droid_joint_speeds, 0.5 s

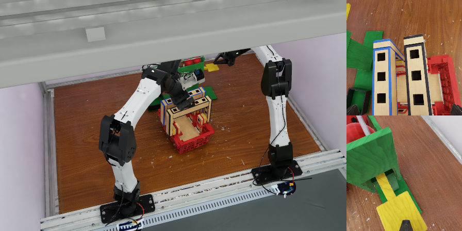R joints 1 126 125 -64 -39 -52, 510 -211 203, 34 62 -71, 87 -49 -1, 0. L joints -42 87 91 -55 16 39, 264 5 276, 27 -61 -74, -96 -14 -23, 89. Camera -598 311 1164, 65 -19 -74, -27 -96 1

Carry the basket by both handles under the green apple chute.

[0.00, 0.00, 0.00, 0.00, 0.00, 0.00, 1.00, -0.02, 0.00, -0.03, 0.04, -0.02, 0.00, 0.01]
